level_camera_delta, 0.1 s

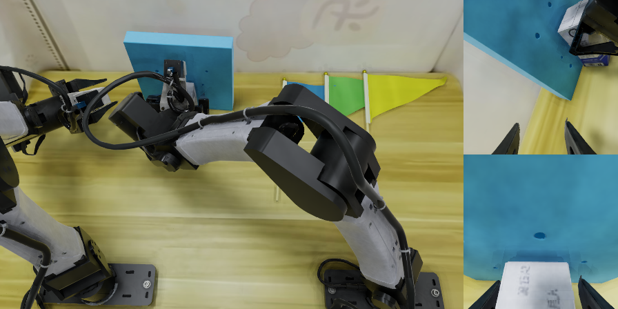R -107 651 446, 9 47 88, 100 -2 -9, 72. L -262 629 446, 69 35 64, 32 65 -69, 42. Camera 720, -1 90 44, 100 2 0

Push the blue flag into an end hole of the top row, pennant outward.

R497478474499499500500 L500500500500500500501
